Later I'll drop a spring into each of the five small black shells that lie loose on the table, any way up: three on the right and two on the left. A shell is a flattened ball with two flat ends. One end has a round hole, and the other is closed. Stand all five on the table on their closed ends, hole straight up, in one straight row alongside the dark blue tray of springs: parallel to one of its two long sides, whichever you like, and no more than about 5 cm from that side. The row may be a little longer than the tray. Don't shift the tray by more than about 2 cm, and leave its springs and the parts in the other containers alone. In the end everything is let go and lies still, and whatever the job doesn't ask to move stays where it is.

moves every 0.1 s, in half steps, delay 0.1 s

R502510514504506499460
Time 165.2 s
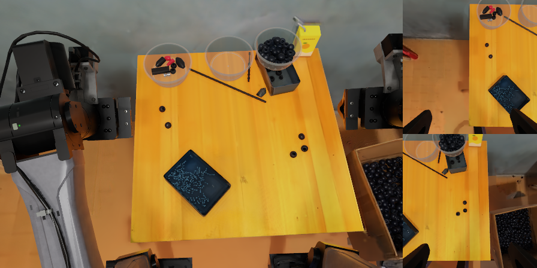C566 R575630321498586551600500504092 L452631317497587548600501506092

R504520526508510499460
R496564535505524505467
R485592541506534511487
R474626539503546518494
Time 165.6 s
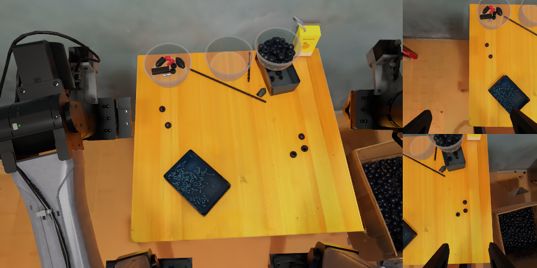C566 R574640323499588547600502499044 L452631317497587548600501506092

R471638542503556520500
R469646544503564518500
R468648548505568515500
R471654543496568513500
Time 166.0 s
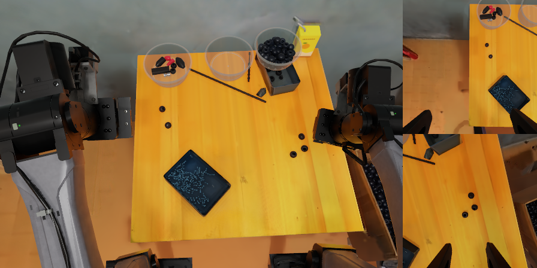C566 R568668324500593537597509477041 L452631317497587548600501506092

R471662533488566510500
R481626521487554506500
R486590511490542504500
R496538513498530500500
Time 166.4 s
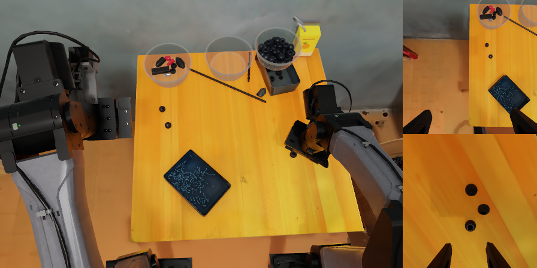C566 R562694324504597523587508452041 L452631317497587548600501506092

R500514512502518498500
R503504508502512498500
R505500503501506496500
R504502501501504496500
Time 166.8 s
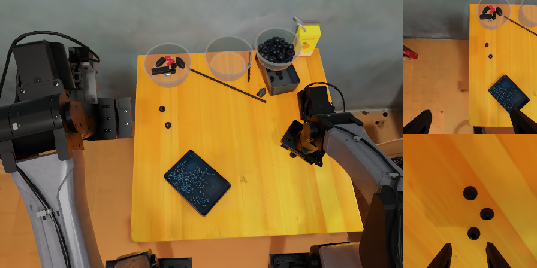C566 R561697326505597523582509444041 L452631317497587548600501506092

R504502501
hold
hold
hold
